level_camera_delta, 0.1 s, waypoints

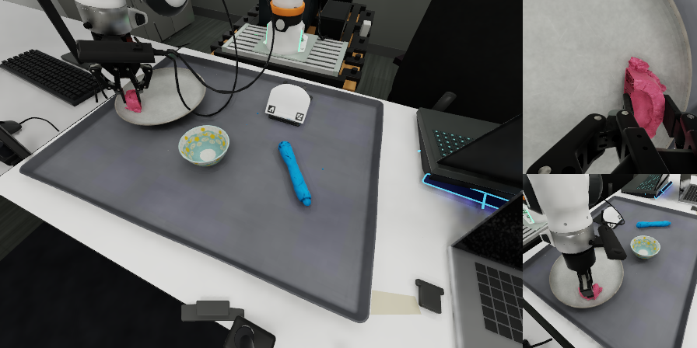R -357 369 503, -18 98 -9, -90 -20 -38, 33. Camera 421, 1 83 56, 100 -2 0

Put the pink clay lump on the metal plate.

R501500501501499500508
